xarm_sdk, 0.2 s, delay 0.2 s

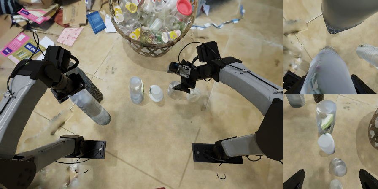R 321 -130 311, 20 60 -77, 98 -16 12, 92. L 229 318 367, 18 14 -97, 61 -80 0, 74. Camera -10 -7 920, 38 6 -92, 3 -100 -5
right.set_servo_cartesian([320.9, -129.5, 310.9, 171.1, -38.7, 86.1])
right.set_gripper_position(846)
left.set_servo_cartesian([229.1, 318.1, 367.1, -179.8, -13.2, 37.2])
left.set_gripper_position(685)

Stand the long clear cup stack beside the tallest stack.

right.set_servo_cartesian([320.9, -129.5, 310.8, 171.1, -38.7, 86.1])
left.set_servo_cartesian([308.5, 234.5, 368.7, -181.2, -21.0, 39.2])
left.set_gripper_position(629)
